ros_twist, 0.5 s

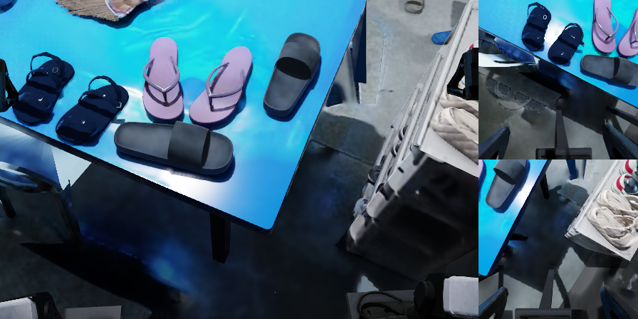R 274 -355 311, 46 -1 -89, 0 -100 1, 92. L 270 348 314, 46 -2 -89, 0 -100 2, 92. Camera -76 36 729, 50 -6 -86, -6 -100 4

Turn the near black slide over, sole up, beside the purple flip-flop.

right_twist: {linear: {x: -0.001, y: 0.094, z: -0.032}, angular: {x: 0.03, y: -0.04, z: -0.05}}
right_gripper: {position: 0.092}
left_twist: {linear: {x: 0.006, y: -0.028, z: -0.002}, angular: {x: -0.14, y: -0.12, z: -0.09}}
left_gripper: {position: 0.092}
